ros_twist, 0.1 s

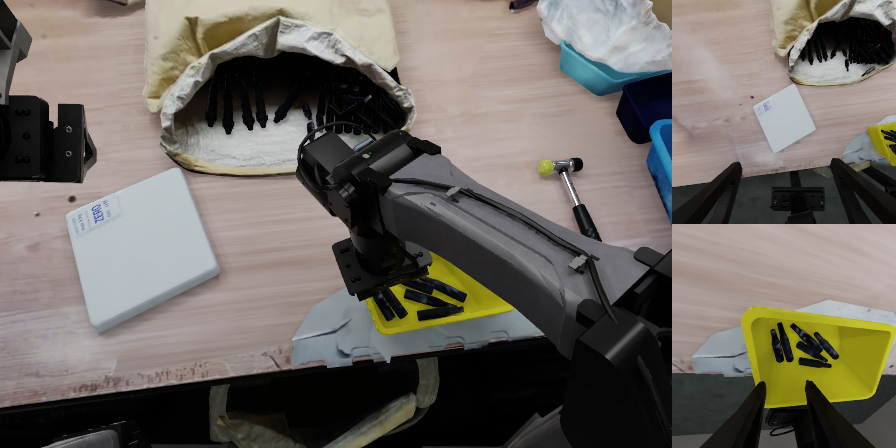R 234 -76 98, 4 -17 -98, 33 -93 18, 42. L 278 283 301, 46 2 -89, 2 -100 -1, 92. Camera -8 0 698, 47 -2 -88, 0 -100 2

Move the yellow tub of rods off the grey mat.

right_twist: {linear: {x: -0.018, y: 0.044, z: -0.006}, angular: {x: -0.02, y: 0.01, z: 0.03}}
right_gripper: {position: 0.042}
left_twist: {linear: {x: 0.000, y: 0.000, z: 0.000}, angular: {x: 0.00, y: 0.00, z: 0.00}}
left_gripper: {position: 0.092}
